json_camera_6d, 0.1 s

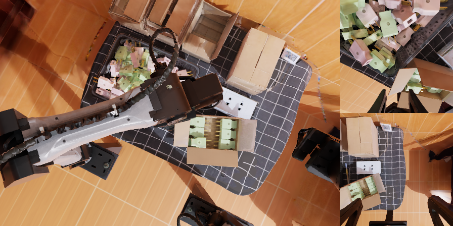R 298 62 473, 20 -31 93, 90 44 -4, 93. L 8 1 652, 4 10 99, 97 -25 -2, 33. Camera 784, 0 -12 -99
{"right": {"position": [0.298, 0.062, 0.473], "rotation": [0.393, -0.842, -0.369, 0.898, 0.438, -0.044], "gripper": 0.093}, "left": {"position": [0.008, 0.001, 0.652], "rotation": [-0.250, -0.962, 0.111, 0.967, -0.254, -0.017], "gripper": 0.033}}

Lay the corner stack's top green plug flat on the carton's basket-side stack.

{"right": {"position": [0.298, 0.062, 0.473], "rotation": [0.393, -0.842, -0.369, 0.898, 0.438, -0.044], "gripper": 0.093}, "left": {"position": [-0.018, 0.002, 0.652], "rotation": [-0.704, -0.679, 0.209, 0.704, -0.706, 0.077], "gripper": 0.033}}
